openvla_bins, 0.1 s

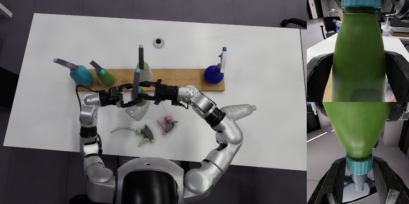R -55 -41 614, -99 -10 8, -11 97 -22, 27. L -55 -31 668, 98 -18 0, 17 96 -22, 51. Camera 859, -2 -20 -98

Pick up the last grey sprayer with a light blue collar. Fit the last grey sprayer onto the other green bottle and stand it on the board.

128 127 128 128 126 129 1 128 128 128 128 128 128 37
